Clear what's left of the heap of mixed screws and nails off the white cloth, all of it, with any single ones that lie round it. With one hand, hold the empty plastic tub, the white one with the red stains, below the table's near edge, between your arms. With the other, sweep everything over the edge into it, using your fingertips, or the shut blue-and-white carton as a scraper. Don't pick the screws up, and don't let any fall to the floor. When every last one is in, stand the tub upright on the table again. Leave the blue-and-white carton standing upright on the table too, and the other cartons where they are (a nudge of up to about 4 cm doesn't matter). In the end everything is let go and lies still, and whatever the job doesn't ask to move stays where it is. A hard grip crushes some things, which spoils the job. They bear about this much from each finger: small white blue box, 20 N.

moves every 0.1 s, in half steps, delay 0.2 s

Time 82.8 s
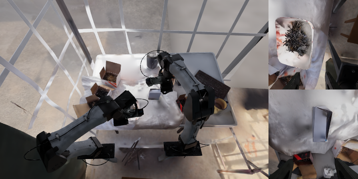C560 R545690359501600499497501600074 L483686311512598518514516402044

hold
hold
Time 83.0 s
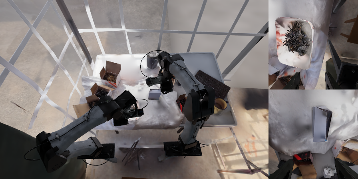C560 R545690359501600499497501600074 L483686311512598518514516402044

done
